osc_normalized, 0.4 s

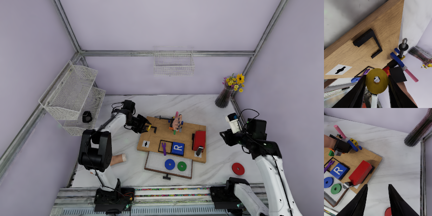R 254 -283 218, 68 23 -70, 31 -95 0, 41. L 357 142 114, 15 -64 -75, 71 -46 54, 46. Camera -119 71 883, 63 -2 -77, -2 -100 1

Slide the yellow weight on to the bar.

[0.000, 0.000, 0.000, 0.000, 0.000, 0.000, 0.12, 0.271, 0.005, -0.053, -0.168, 0.112, 0.123, 0.18]
